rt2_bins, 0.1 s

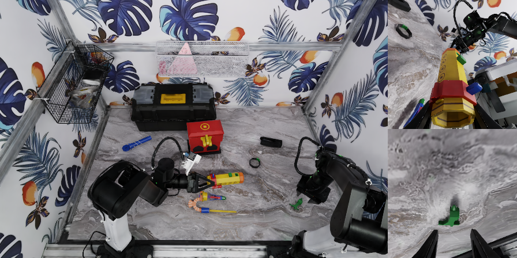R 206 -380 61, -5 3 -100, -63 -78 1, 42. L 236 -1 127, 2 -99 -12, -56 -11 82, 48. Camera -122 54 900, 63 1 -78, 1 -100 0

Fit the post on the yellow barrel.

0 128 128 127 128 128 128 174 128 128 128 128 128 128 151
